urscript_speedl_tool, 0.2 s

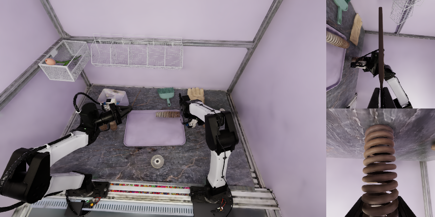R 289 720 496, 80 56 21, -25 -1 97, 45. L -165 582 453, 85 8 53, 2 -99 11, 5. Camera 824, 1 79 62, 100 -1 0

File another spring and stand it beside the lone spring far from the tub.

speedl(in_tool([-0.004, -0.001, -0.001, 0.01, 0.00, -0.01]), a=5) # right
rq_move(255) # right
speedl(in_tool([0.000, 0.000, 0.000, 0.00, 0.00, 0.00]), a=5) # left
rq_move(255) # left
